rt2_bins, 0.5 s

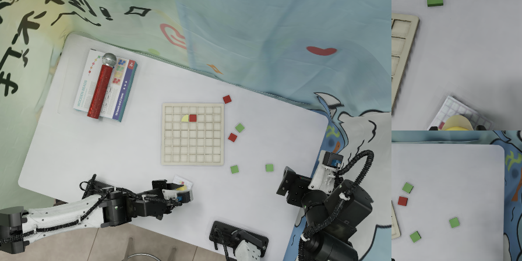R 277 -269 308, 48 2 -88, 4 -100 0, 94. L 104 13 67, 32 -64 -70, -89 -45 0, 29. Camera 272 18 1034, 4 1 -100, 31 -95 0

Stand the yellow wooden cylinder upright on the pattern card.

0 128 128 128 128 128 128 0 127 130 119 137 132 129 187
